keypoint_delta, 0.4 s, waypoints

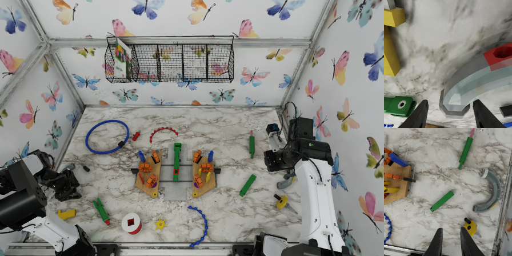R 275 650 377, -8 90 42, 98 0 18, 25. L -475 848 354, 27 96 8, -49 6 87, 58. Camera 883, 0 78 63, 100 0 0

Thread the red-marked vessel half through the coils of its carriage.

R500500500496500499504500501 L503514503492501501495502492
